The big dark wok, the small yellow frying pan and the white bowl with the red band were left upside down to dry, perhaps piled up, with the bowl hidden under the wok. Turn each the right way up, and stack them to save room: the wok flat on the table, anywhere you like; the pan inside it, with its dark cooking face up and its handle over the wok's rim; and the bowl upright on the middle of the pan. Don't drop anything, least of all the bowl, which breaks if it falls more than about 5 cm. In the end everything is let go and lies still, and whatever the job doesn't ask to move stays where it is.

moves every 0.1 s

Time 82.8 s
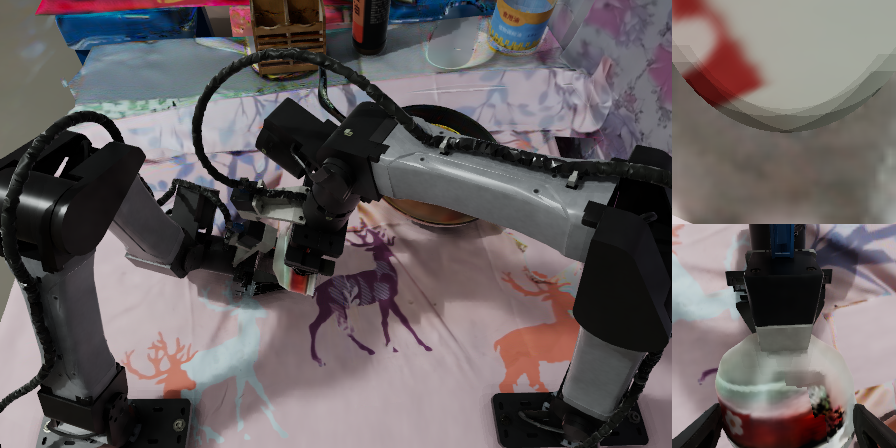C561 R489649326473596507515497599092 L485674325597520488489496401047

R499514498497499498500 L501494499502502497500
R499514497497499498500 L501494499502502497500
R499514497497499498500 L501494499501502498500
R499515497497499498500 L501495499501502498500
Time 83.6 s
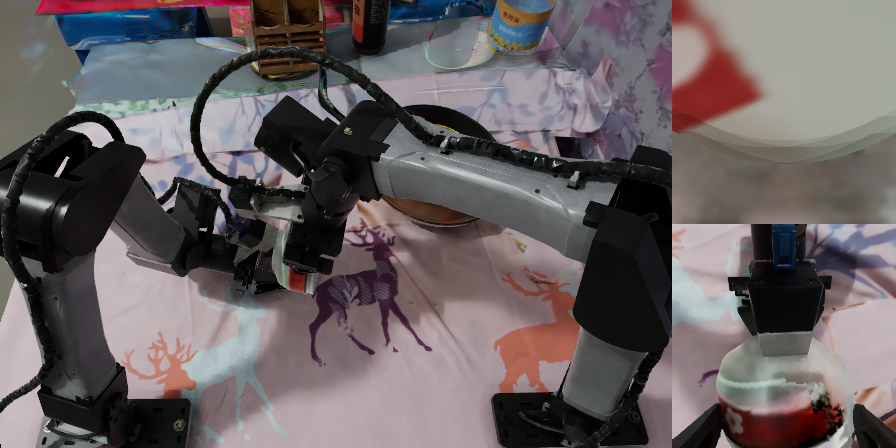C561 R488649326472596507515497599092 L486674325597519487488497401047

R501517496497499497500 L500496498
R502517497497499497500 L500496499
R502517497497499497500 L500496499
R503518497496499497500 L500496499
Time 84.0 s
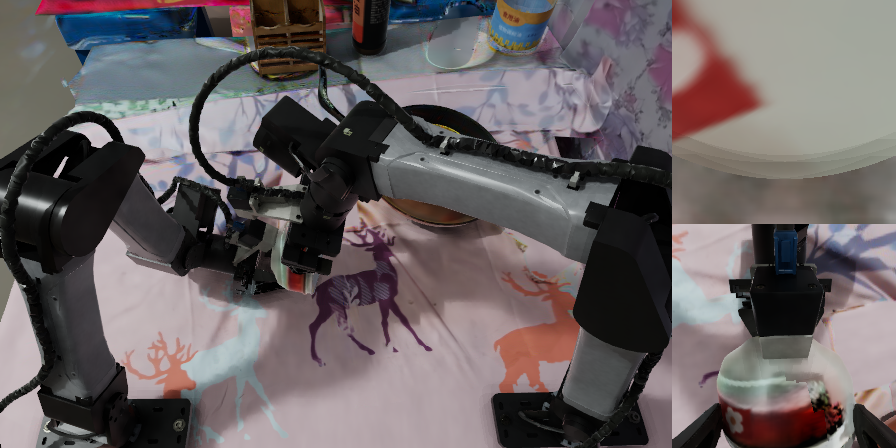C561 R488648326471595507515497599092 L486674325597520487488497401047

R503518497496499497500 L500497499
R504518497496499497500 L500497499
R504518497496499497500 L500497499
R504519497496499496500 L500497499
R505519496496500496500 L500497499
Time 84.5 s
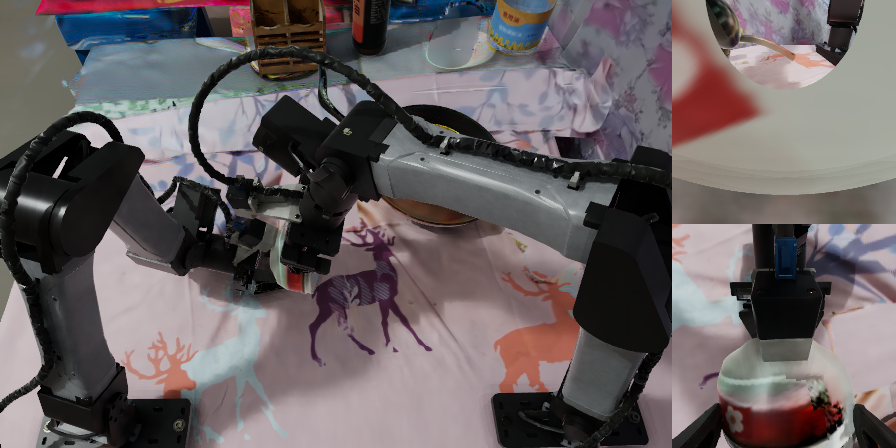C561 R487648326470595507515497599092 L486673325597520487488497401047

R505519496496500496500 L500497499
R505519496496500496500 L500497499
R505519496496499496500 L500497499
R504522497496500496500 L499498499500501498540
R503524497496500496500 L498499499501501499540
R504528495496499496500 L494503500500500502529
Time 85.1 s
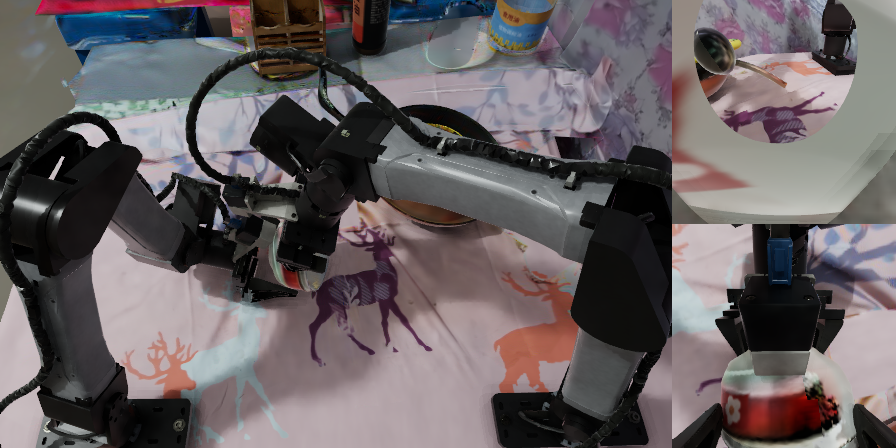C561 R485648327468594509515495599091 L486671325598516485485499401087

R507530493495500495507 L490512499499498506508
R506531493494500494500 L484513501500498508505
R505531493494500494500 L480513502502498510500
R505530493493500494500 L475514502503499513500
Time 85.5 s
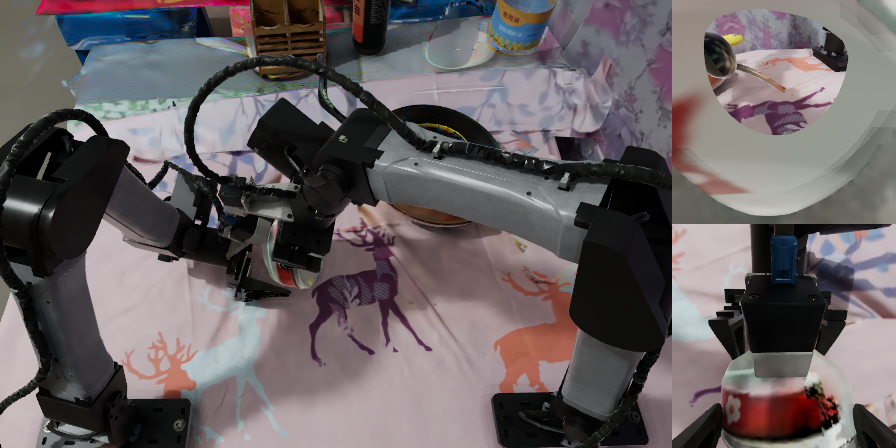C561 R483649328465593511515493599091 L483671327597519486486500401092

R505530491492500493500 L472516499502499516500
R508528489492500492500 L476517492498500514500
R509524488491499493500 L475520486491499516500
R512523487491499492500 L476520485489499516500
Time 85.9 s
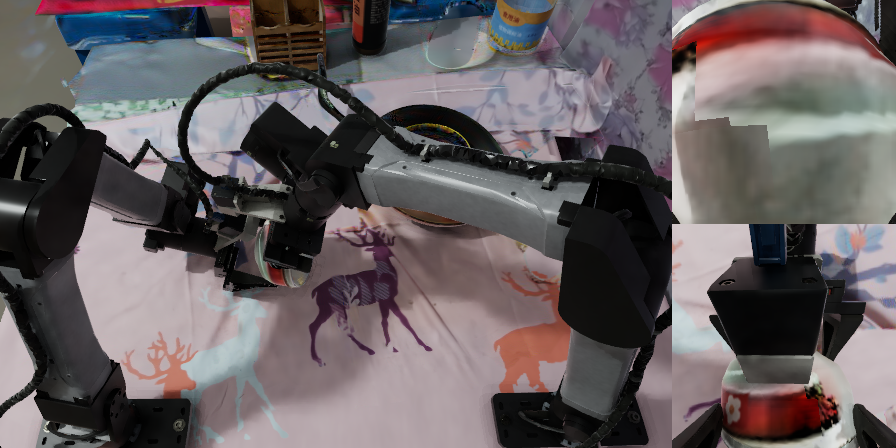C561 R480651329463592512515493599091 L478670330596525489486511402094

R513523488491499491500 L476521486489499517500
R514522488491500491500 L477521485488499517500
R515522487491500491500 L480521484487499515500
R516521486491500491500 L480521484486499515500
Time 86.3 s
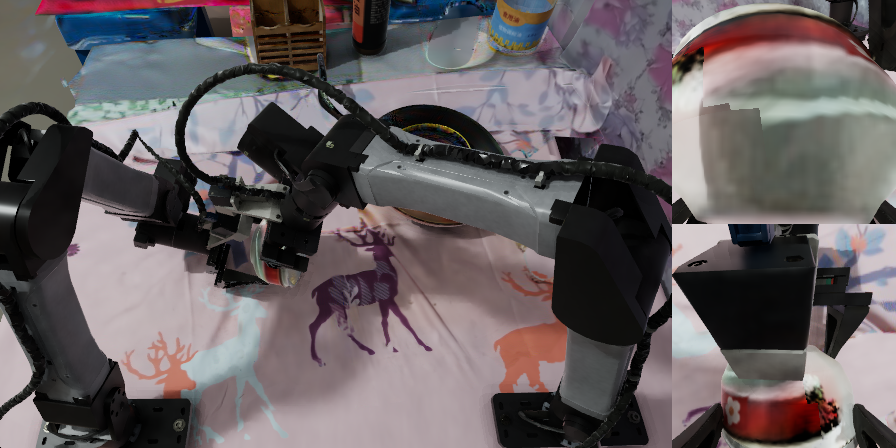C561 R479651329463592512515493599091 L475670331595529490485515402094

R516521486491500491500 L480522484485499515500
R515520486492499491500 L479522484484498516500
R515519486492499491500 L478522484483498517500
R514518486492499492500 L480523483482498517500
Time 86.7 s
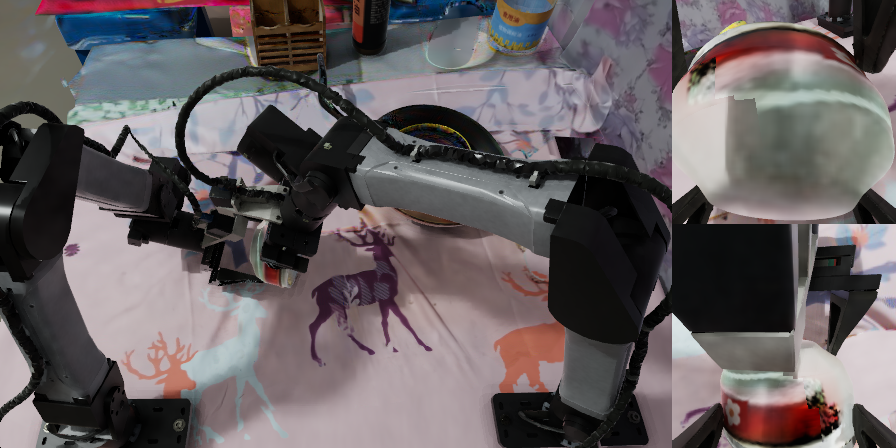C561 R479653330464593512516493598090 L473669332594532491485518403094

R514516486492498493500 L482523482481498516500
R513515485492498493500 L484524481480498515500
R512514486492498494500 L485524481480497514500
R510511487493498495500 L485523482480497514500
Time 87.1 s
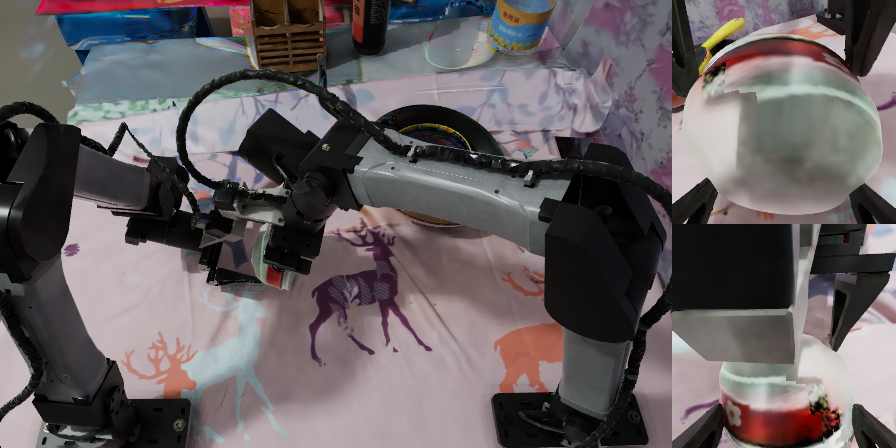C561 R480654329467594511516494598090 L472669332594533491484518403094

R508509488494498496507 L486523483481497514500
R508509488494498496500 L487523483482498513500
R508509488494499496500 L489523482484500513500
R508509489494499496500 L491523481486501513500
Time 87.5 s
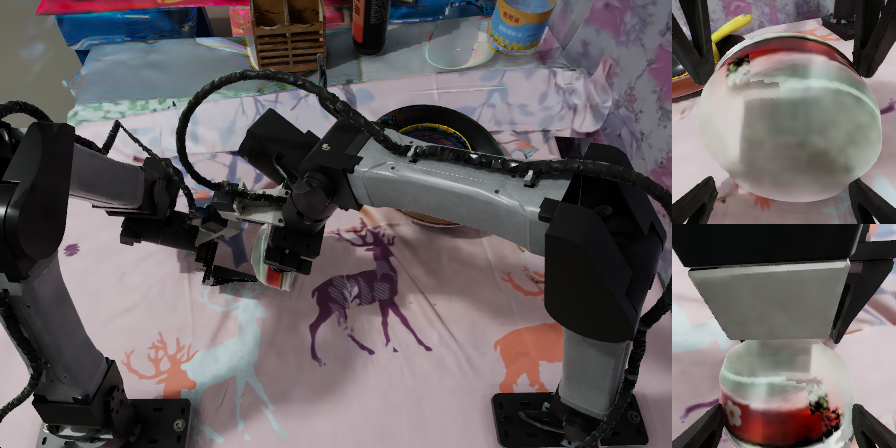C561 R480654329467594511515494599090 L470669332594533492488510401094

R508509489494500496500 L493523482489502512500
R508509489494500496500 L493523484492502511500
R509509490494500496500 L494520487495503510500
R509509491495500496500 L495515490497502508500
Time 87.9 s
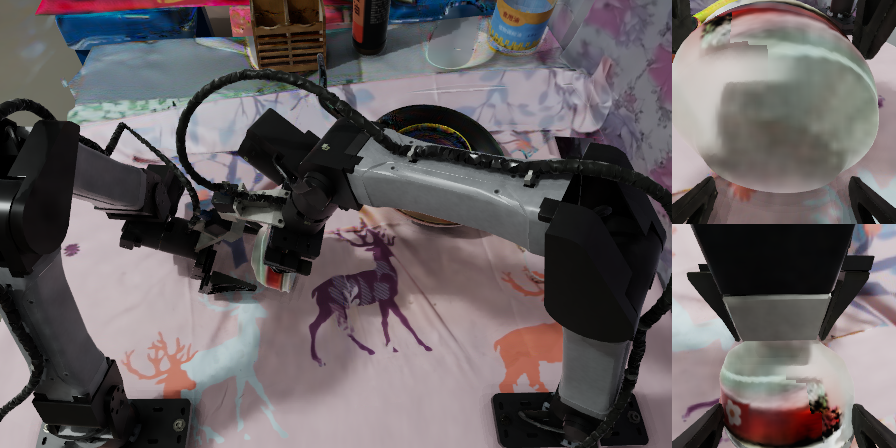C561 R480654328467594510514495599090 L469673329592538488487500401094

R509509491495500496500 L497510493499502506500
R509509491495500496500 L498506496501501503500
R509509491495500496500 L500502499
R509509491495501496500
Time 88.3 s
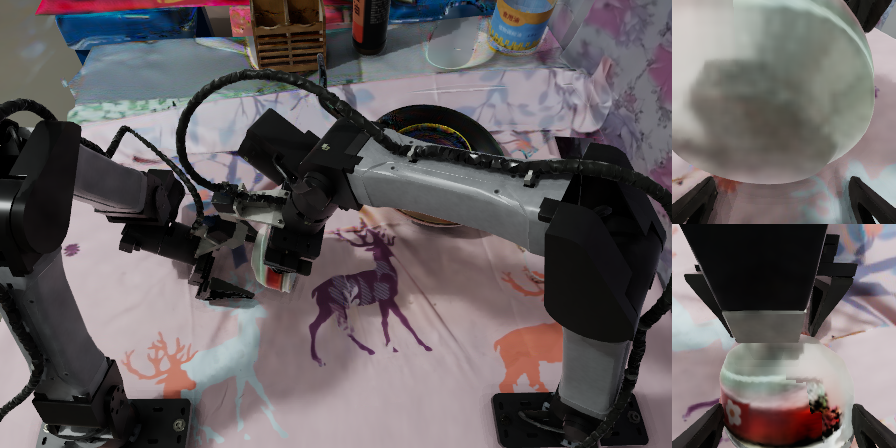C561 R480654328466594509514495599090 L468675327590541487486498401094

R509509491495501496500 L501499502
R509509491495501496500 L501498503
R509509492495501496500 L501498503
R509509492495501496500 L501498502
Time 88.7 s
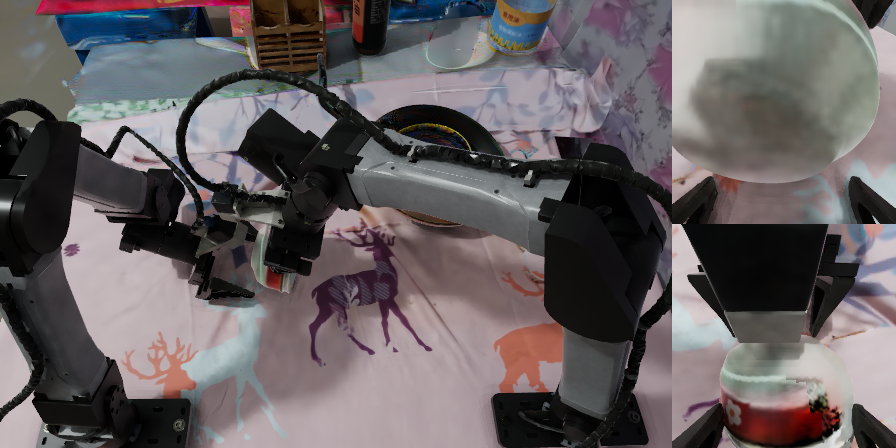C561 R480654328466594509514495599090 L468675327590542487486499401094

R509509492495501496500 L501498501
R509509492495501496500 L500498501
R509509492495501495500 L500498501
R509509492495501495500 L501498501
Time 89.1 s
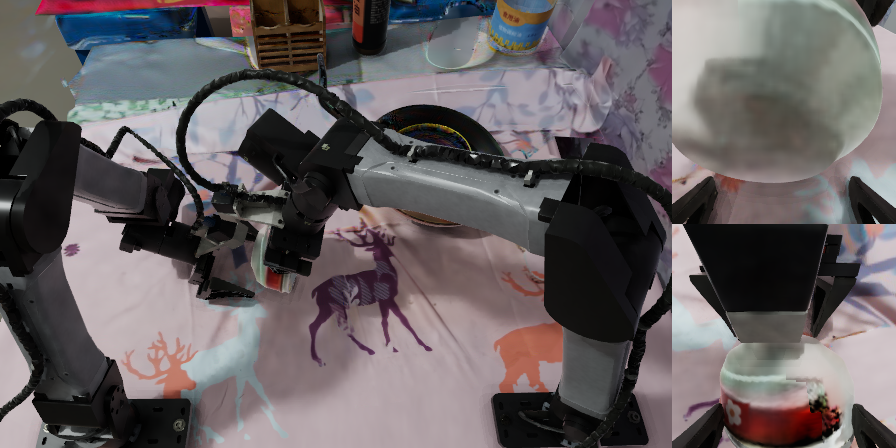C561 R480654328466594509514496599090 L468675327590542487486500401094

R507508494495501495514 L491497501500500503500
R504506497496501496500 L481497503501500507500
R501505500497501496500 L468494506503501514500
R497500507 L458492509505501520500
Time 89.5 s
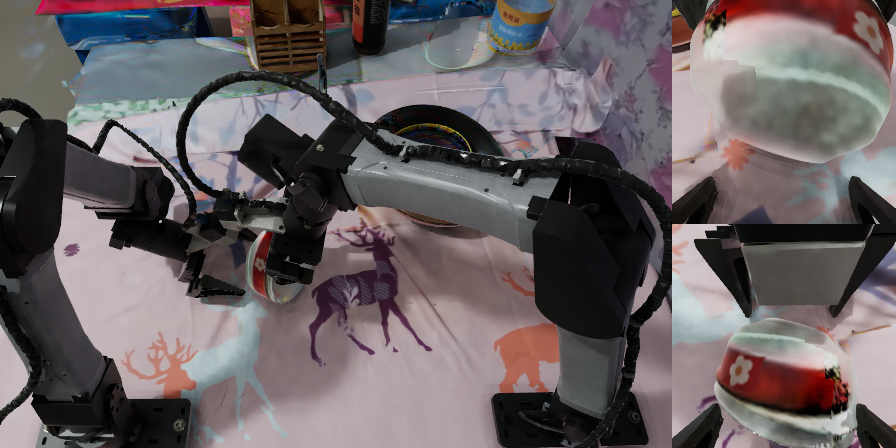C561 R482658324472596500513504599094 L463674329587547489488500401094

R494494511504501499500 L454488507505502524500
R483481519509501504500 L452487503503503526500
R477472525513501509500 L465492498500503521500
R471466530515502511500 L466490497499503522500
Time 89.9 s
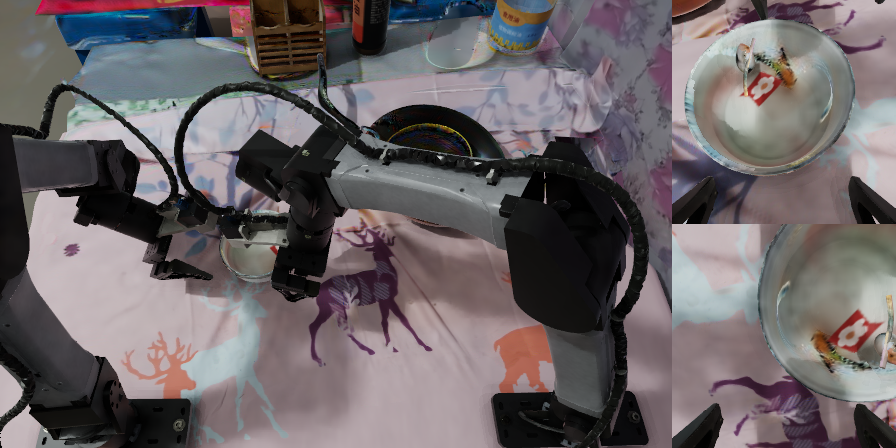C561 R485661320481598492513511599094 L451670332576565493488503401094

R470467533516502512500 L465488496499503524500
R471465532516502511500 L463481500501502526500
R473464531515502510500 L464478502503501526500
R476466530515502510500 L475485498500501520500
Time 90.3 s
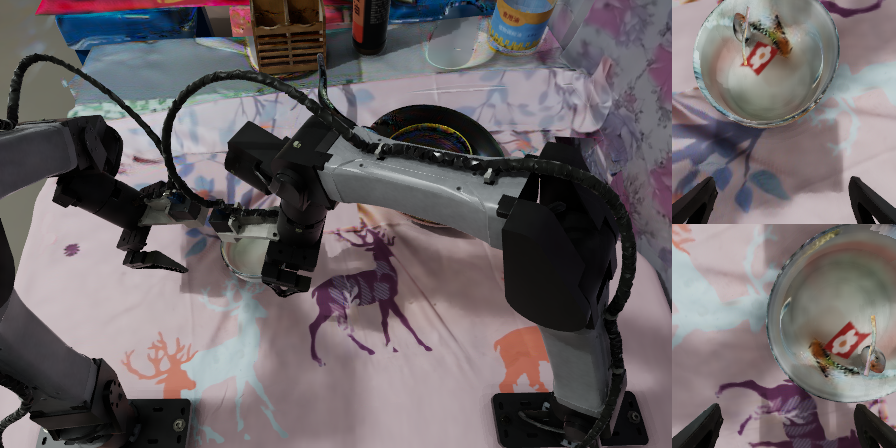C561 R482658321479598492513511599094 L443664333560580495485504401094

R479462530515502510500 L481491496498500516500
R482461528515502510500 L485494496497499513500
R482462529515502510500 L488494498498499510500
R483462529516502510500 L491493500499499507500
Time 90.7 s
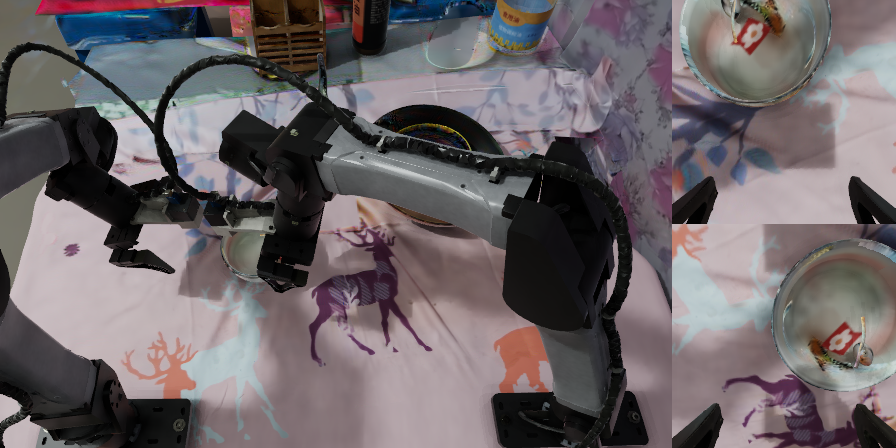C561 R481654321480598492513511599094 L439663332551586493486501401094

R485463528516502510500 L494495501500499505500
R486463529516502510500 L496496501499500504500
R485462529516502511500 L497496501500500503500
R484462530517502512500 L497495501
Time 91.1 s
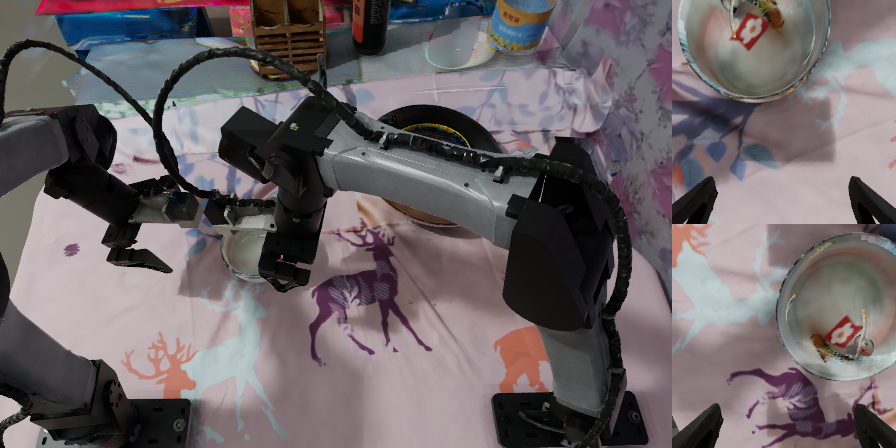C561 R483652320482598491513512598094 L438663332549587493486500401094

R485462530517502512500 L498496501
R486461530517502512500 L498497501
R486459531517502513500
R484459532518502514500
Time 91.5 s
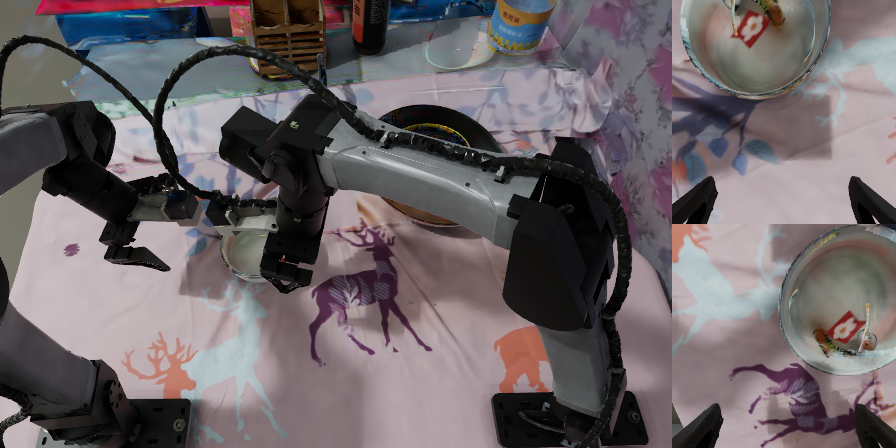C561 R484652319483598489513513598094 L438662332548587493486500401094

R483460532518502514500
R482460532518502514500
R483460533518502514500
R482460533519502514500
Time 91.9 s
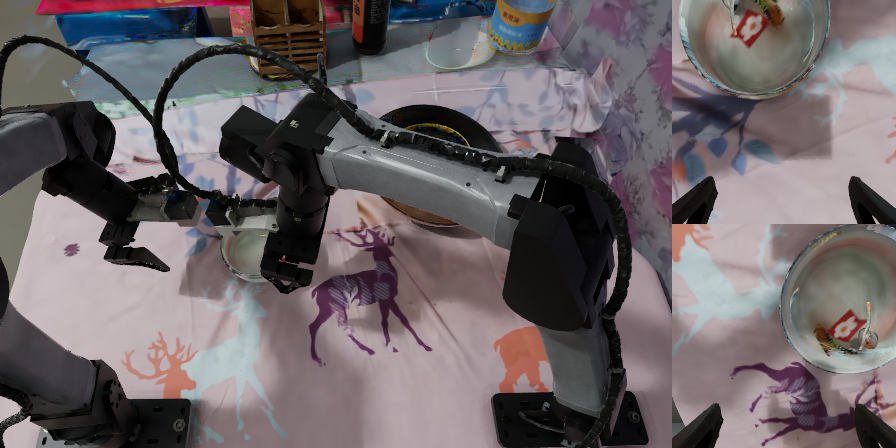C561 R484651319483598489513513598094 L438662332548588493486500401094

R482461533519502514500
R483464530518502513500
R486472526515502511500
R490486521510502507500
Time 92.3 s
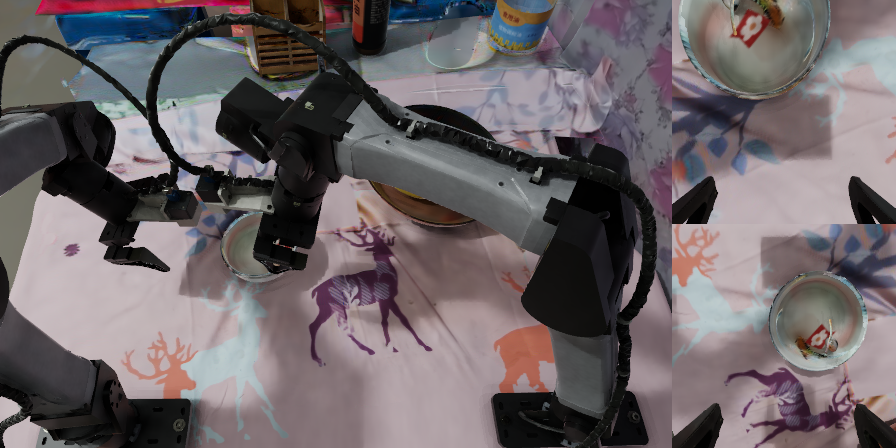C561 R480642324473596500513503599094 L438662332548588493486500401094

R493498515506501503500
R495504509503500501500
R496505504
R497505501
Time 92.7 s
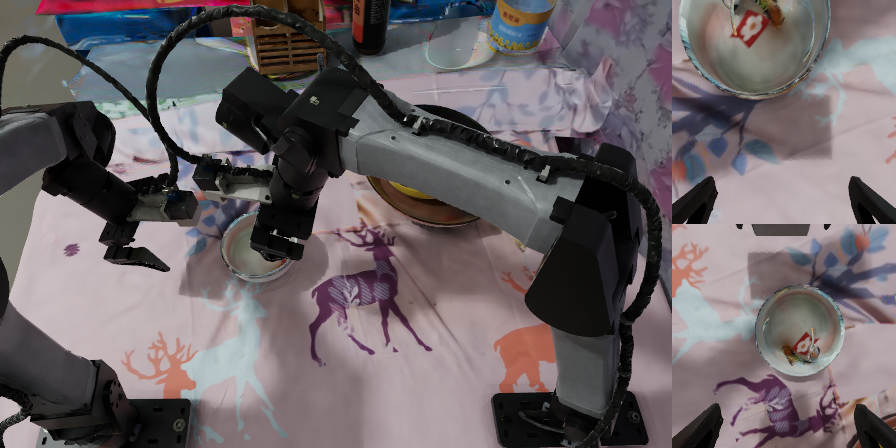C561 R479640327470595506514499599094 L438662332548588493486500401094

R499506499
R500506498
R500506498
R500506498
R500505498
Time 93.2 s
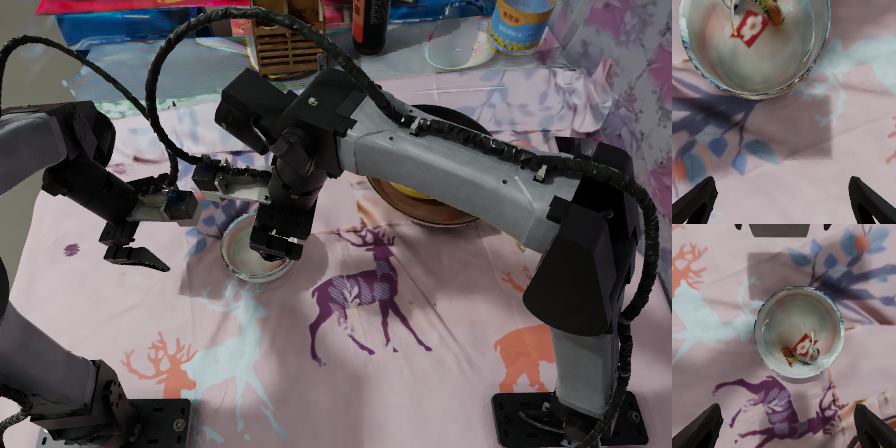C561 R479641327471595505514499599094 L438662332548588493486500401094

R501503498
R501501498
R501500498
R501500498
R501500498
hold
R501500498
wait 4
R496508494503498499460 L492494500500497502500
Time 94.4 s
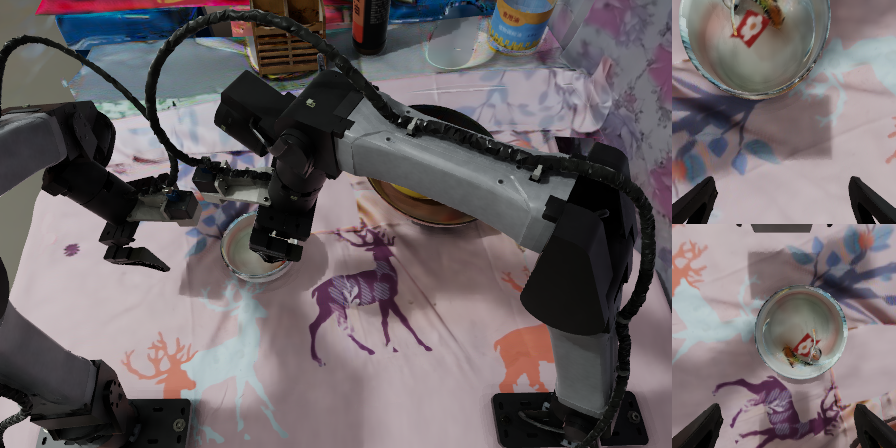C561 R479642327471596504514499599084 L438662332548588493486500401094

R491516490506495498460 L484488499500495503500
R487520488509493497470 L478483498500493504500
R482515489512491498491 L475483495499493505500
R481512494513492500495 L478486492498494505500
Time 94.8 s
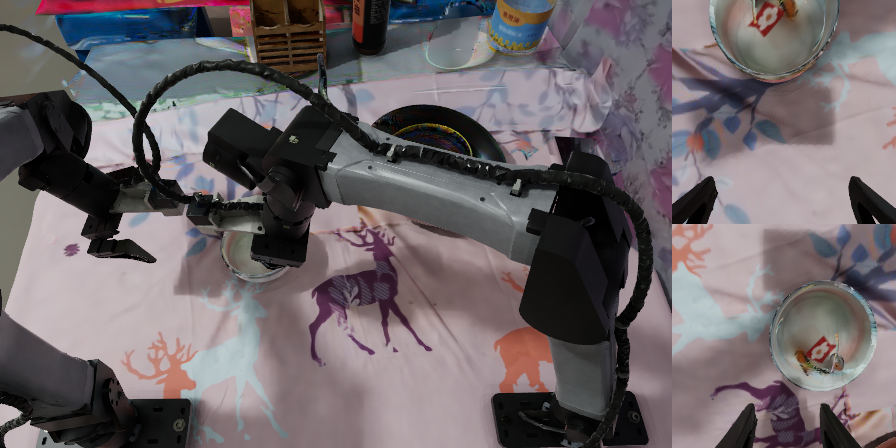C561 R477649321475597506506495600046 L432657333546589499493503400094

R484511499512494500500 L482490491496496505500
R490507504509497500500 L488495491496498504500
R490505504508498500500 L489496492497498504500
R491506503507498500500 L489496492497498503500
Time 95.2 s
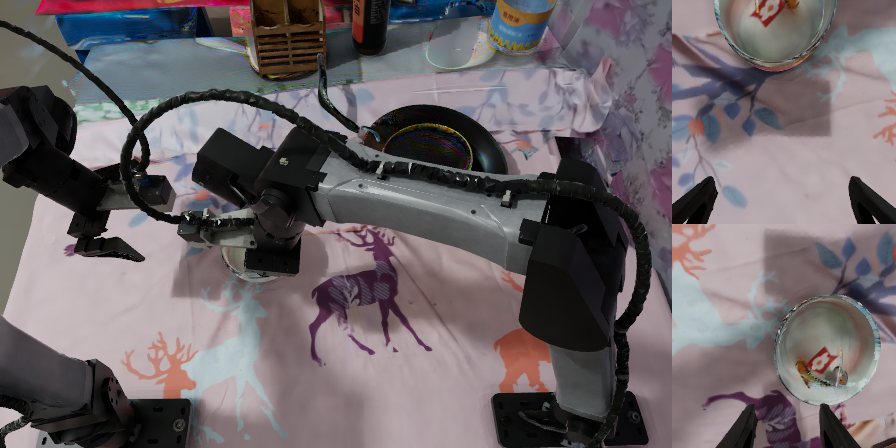C561 R474651320474596511502489599046 L429654333544590500496502400094

R491509500507497499500 L488495493498497503500
R491511499507497498500 L488494494498498503500
R491511499507497498500 L489495494498498503500
R492512500506497498500 L489495494498498504500
